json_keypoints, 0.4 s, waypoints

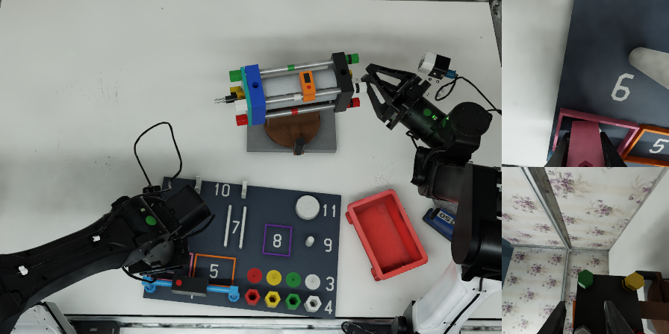R 445 -237 181, 68 73 5, 6 1 -100, 35. L 146 128 28, 0 0 -100, 18 -98 0, 24. Camera -23 -23 990, 34 0 -94, 1 -100 1
{"right": {"points": [363.1, -324.6, 175.1, 443.5, -237.6, 208.5, 446.8, -236.9, 154.0]}, "left": {"points": [145.4, 128.1, 148.2, 149.6, 106.2, 28.3, 141.9, 149.1, 28.2]}}

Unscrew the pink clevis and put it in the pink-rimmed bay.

{"right": {"points": [363.1, -324.6, 175.2, 443.4, -237.7, 209.0, 446.8, -236.9, 153.9]}, "left": {"points": [146.6, 125.5, 145.2, 147.9, 114.6, 25.2, 144.4, 134.3, 25.1]}}
